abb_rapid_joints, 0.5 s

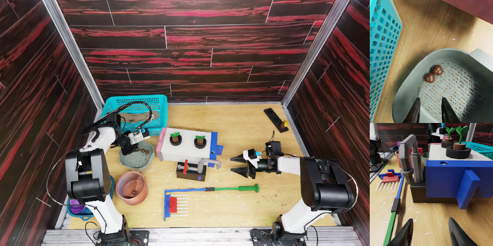R joints -5 96 38 -13 -78 -71, 275 -158 98, 13 97 -20, 99 -14 0, 45. L joints 8 103 73 -45 23 75, 386 290 78, 28 -35 -89, -92 -37 -15, 29. Camera -117 52 882, 63 0 -78, -1 -100 -1
T_ROB_R: MoveAbsJ [-4.6,95.7,37.8,-12.8,-78.4,-70.6], vmax, fine, tool0;
T_ROB_R: g_MoveTo 45.0;
T_ROB_L: MoveAbsJ [7.7,103.4,73.5,-45.3,23.1,74.5], vmax, fine, tool0;
T_ROB_L: g_MoveTo 28.7;

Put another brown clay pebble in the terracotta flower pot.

T_ROB_R: g_MoveTo 45.6;
T_ROB_L: MoveAbsJ [6.0,110.4,79.4,-48.9,21.8,86.3], vmax, fine, tool0;
T_ROB_L: g_MoveTo 29.4;
